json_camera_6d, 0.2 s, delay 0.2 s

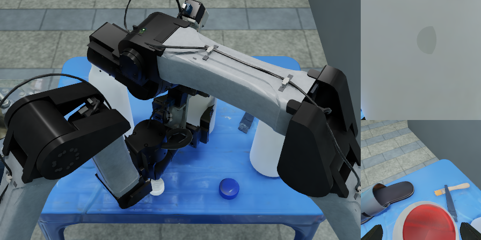R 27 -113 700, 43 -30 85, 87 40 -30, 86. L 31 -42 793, 49 -71 50, 87 39 -30, 81. Camera 722, -1 -58 -81
{"right": {"position": [0.027, -0.113, 0.700], "rotation": [0.247, -0.869, -0.430, 0.866, 0.397, -0.304], "gripper": 0.086}, "left": {"position": [0.031, -0.042, 0.793], "rotation": [-0.020, -0.584, -0.812, 0.871, 0.388, -0.301], "gripper": 0.081}}

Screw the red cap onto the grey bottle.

{"right": {"position": [0.031, -0.123, 0.687], "rotation": [0.188, -0.878, -0.441, 0.927, 0.307, -0.215], "gripper": 0.087}, "left": {"position": [0.031, -0.041, 0.793], "rotation": [-0.020, -0.584, -0.812, 0.871, 0.388, -0.301], "gripper": 0.041}}
